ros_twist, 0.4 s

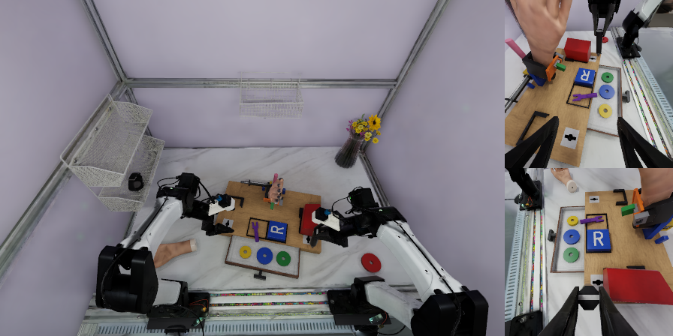R 189 -172 150, 13 69 -71, 97 -23 -4, 24. L 232 131 177, -1 -84 -54, -100 1 0, 80. Camera -119 71 883, 63 -2 -77, -2 -100 1

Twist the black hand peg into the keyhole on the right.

right_twist: {linear: {x: 0.025, y: -0.005, z: -0.019}, angular: {x: 0.00, y: -0.01, z: 0.00}}
right_gripper: {position: 0.000}
left_twist: {linear: {x: 0.000, y: 0.000, z: 0.000}, angular: {x: 0.00, y: 0.00, z: 0.00}}
left_gripper: {position: 0.080}
